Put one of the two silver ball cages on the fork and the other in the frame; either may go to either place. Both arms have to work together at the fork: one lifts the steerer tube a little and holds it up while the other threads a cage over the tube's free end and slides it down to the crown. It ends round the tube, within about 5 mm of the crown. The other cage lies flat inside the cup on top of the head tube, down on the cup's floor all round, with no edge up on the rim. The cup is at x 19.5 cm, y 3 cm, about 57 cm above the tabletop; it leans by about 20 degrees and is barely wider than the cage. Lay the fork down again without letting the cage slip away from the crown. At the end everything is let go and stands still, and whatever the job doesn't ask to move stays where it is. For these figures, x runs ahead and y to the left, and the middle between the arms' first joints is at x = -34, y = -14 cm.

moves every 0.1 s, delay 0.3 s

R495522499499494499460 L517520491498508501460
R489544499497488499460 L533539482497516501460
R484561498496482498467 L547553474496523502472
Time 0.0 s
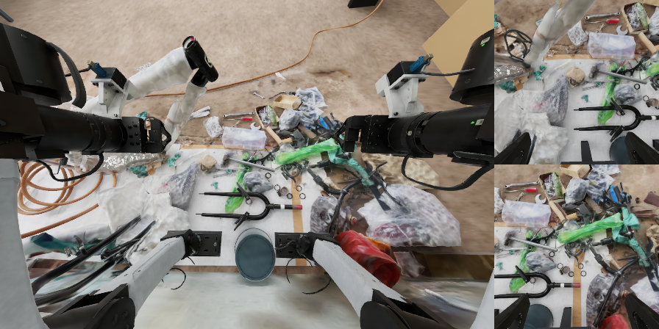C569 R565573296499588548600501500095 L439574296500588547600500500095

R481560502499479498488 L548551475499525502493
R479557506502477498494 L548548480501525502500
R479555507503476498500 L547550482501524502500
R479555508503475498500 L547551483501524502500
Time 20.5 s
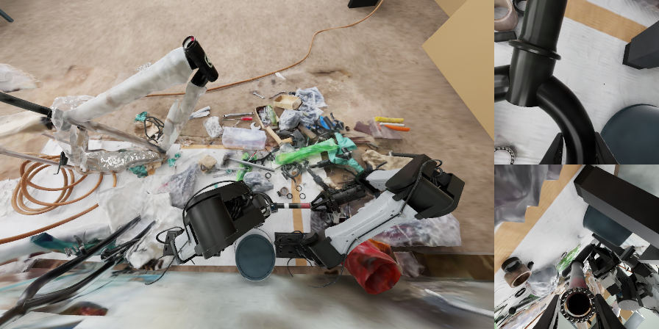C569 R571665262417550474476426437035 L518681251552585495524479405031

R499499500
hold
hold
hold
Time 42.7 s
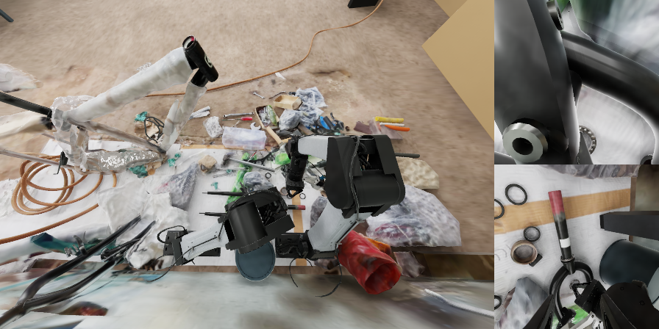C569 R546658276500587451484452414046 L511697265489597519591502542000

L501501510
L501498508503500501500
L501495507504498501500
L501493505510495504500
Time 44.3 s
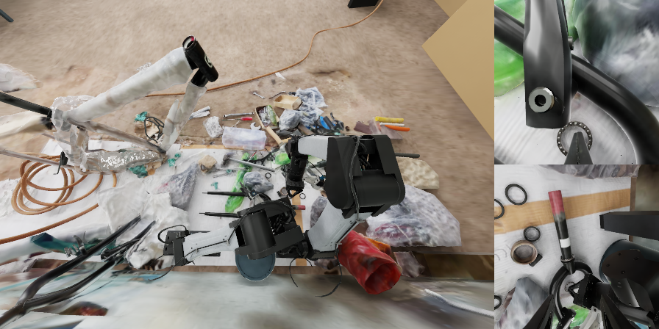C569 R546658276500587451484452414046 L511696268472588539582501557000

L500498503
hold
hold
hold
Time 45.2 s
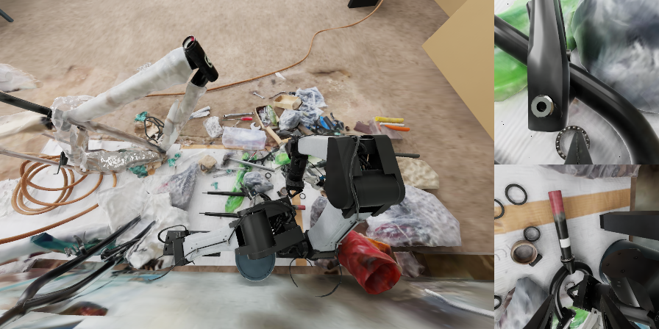C569 R546658276500587451484452414046 L511695270470586541582501557007

L497501494498493499500
L496502494498495499500
L498505495498497499500
L499506495497498499500
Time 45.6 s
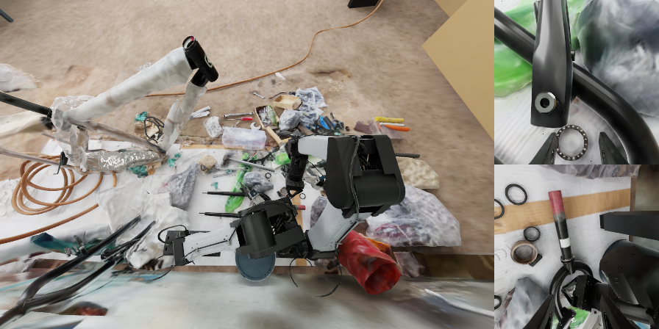C569 R546658276500587451484452414046 L511694270468586541579500562043

L500508495497499499500
L502508495497499499500
L503506496498499498500
L504504496498499498500
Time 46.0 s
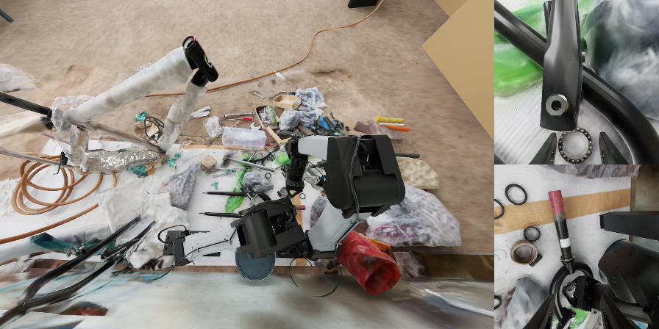C569 R546658276500587451484452414046 L510695269466585540577501563043

L504503496498499497500
L504503496498499497500
L503503497498498497500
L503502497498498498500
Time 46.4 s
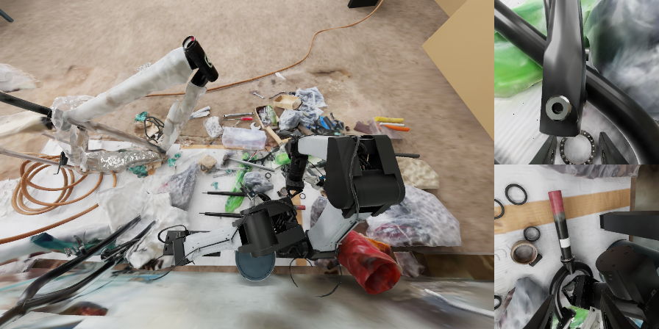C569 R546658276500587451484452414046 L510696269466585540577501563043

L502502498
L502501498
hold
hold
hold
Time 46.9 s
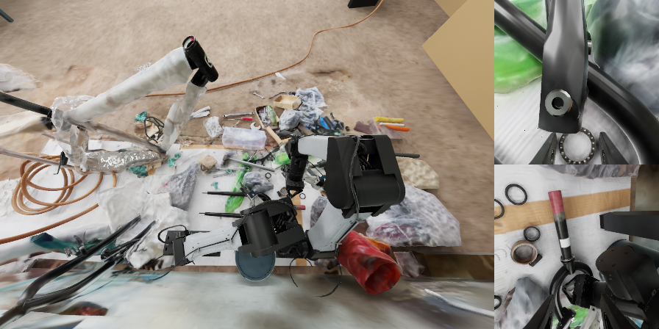C569 R546658276500587451484452414046 L510697269467586538576501564043

hold
hold
hold
hold
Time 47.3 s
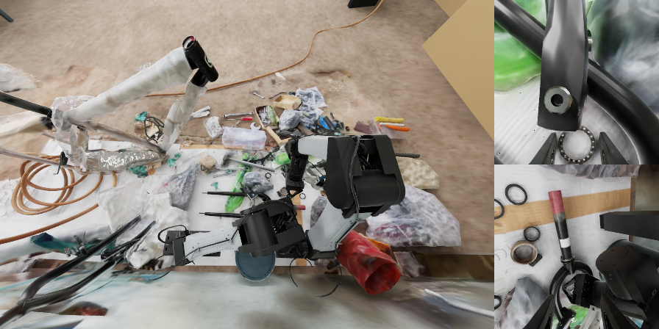C569 R546658276500587451484452414046 L511697268467587538576501565043

L499500500500501500488
L499500500500501500488
L500500500500501500493
hold
hold
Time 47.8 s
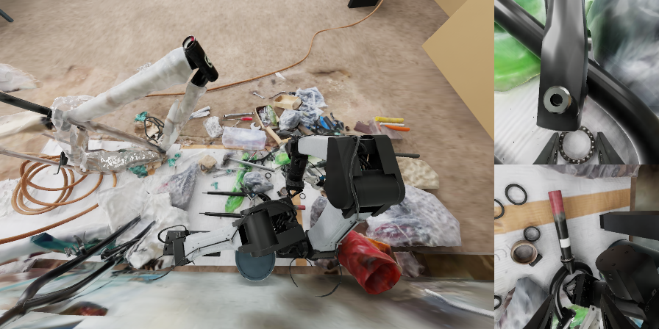C569 R546658276500587451484452414046 L511697268467587538576501565037

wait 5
L499487501
L499474501
L499448503497502498500
L503425506496504495500
L499412513497506494500
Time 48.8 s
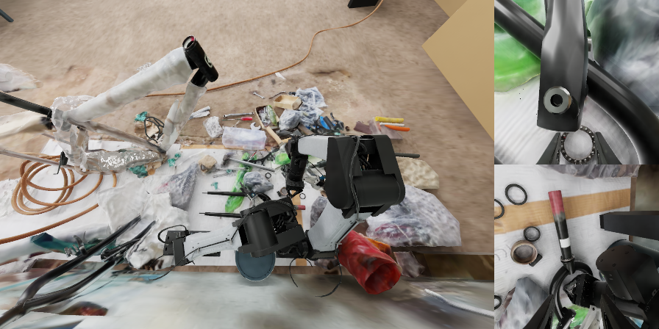C569 R546658276500587451484452414046 L510696268467586538577501564034

L490413518498508496500
L474424524501511500500
L463431528504513502500
L459433532507514503500
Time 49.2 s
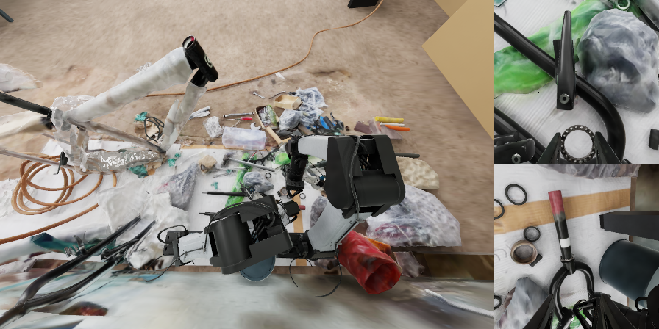C569 R546658276500587451484452414046 L511675271475589538579496562034

L462431537510515502500
L465430540512516502500
L464430540513517502500
L464431539513517503500
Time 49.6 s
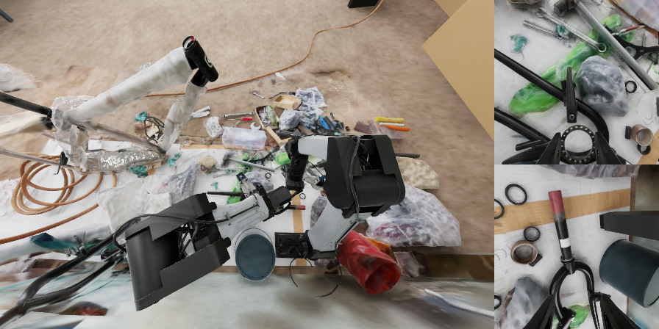C569 R546658276500587451484452414046 L500654279482589543583491554034

L464431538513517503500
L466432537512518502500
L469433536511519501500
L473430536511520500500
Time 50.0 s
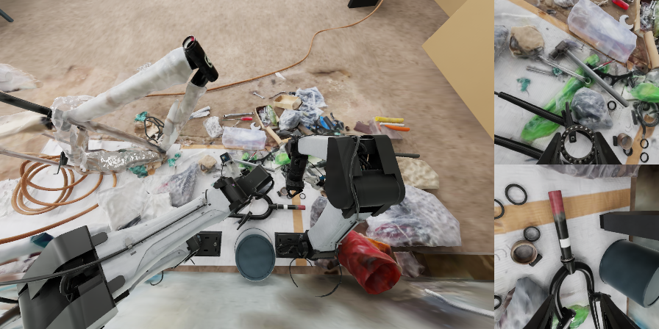C569 R546658276500587451484452414046 L488633292490583555589482543034

L478424538513521498500
L479421539514522497500
L480420538514522497500
L481420537515522496500
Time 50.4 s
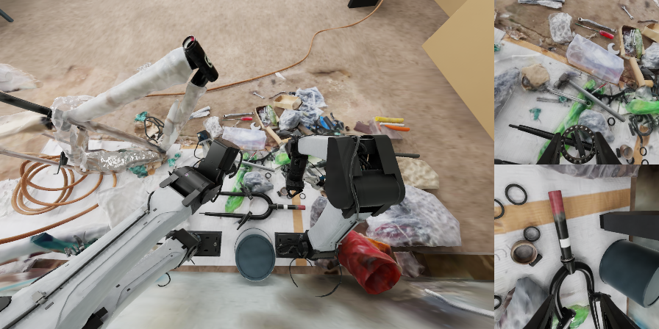C569 R546658276500587451484452414046 L474615303495577563593480532034

L482420536515523496500
L482423536515523496500
L483424535514523497500
L485423534515523496500
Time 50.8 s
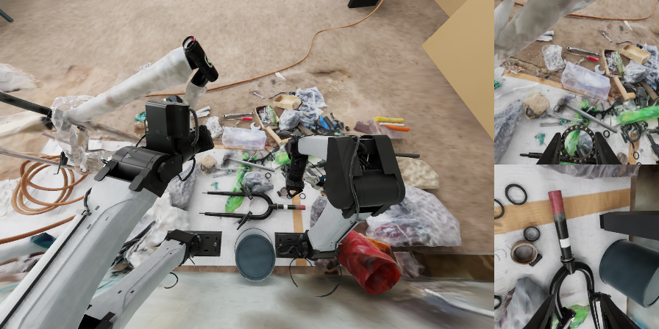C569 R546658276500587451484452414046 L462594315505570571595475518034

L486422533516522496500
L496430533514520497500
L505438533512517497500
L517451530509513498500
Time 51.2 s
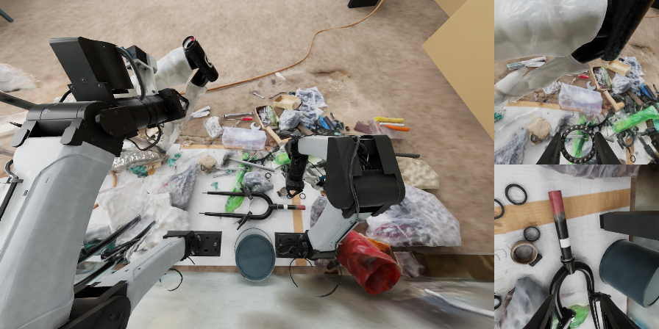C569 R546658276500587451484452414046 L450574328517562576596471502034

L522461527507510498500
L524467525505507498500
L524467525505505498500
L517472516505503498500
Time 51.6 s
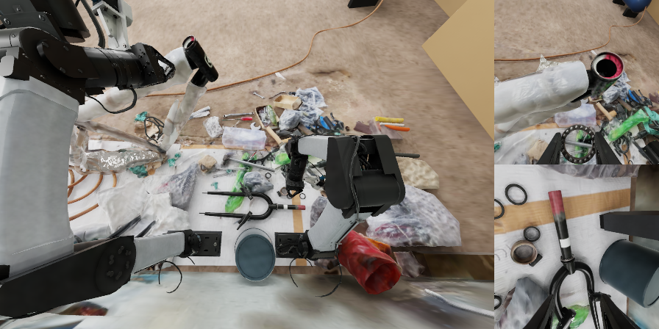C569 R546658276500587451484452414046 L448560341527556578595469489034

L509479506505501498500
L503483498504500499500
L502481498505499499500
L502480499506500499500
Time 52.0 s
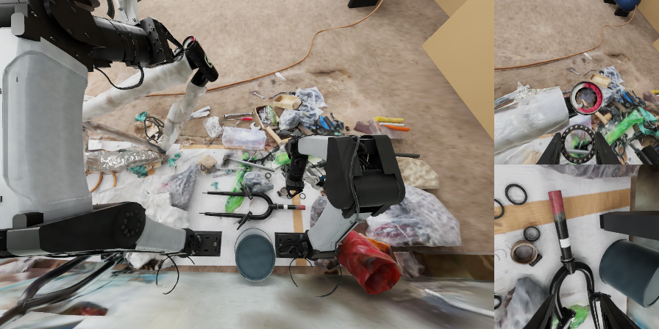C569 R546658276500587451484452414046 L454556349532555577594469484034

L502478500507500499500
L502479500507500499500
L502482500506500499500
L502486500505501500500
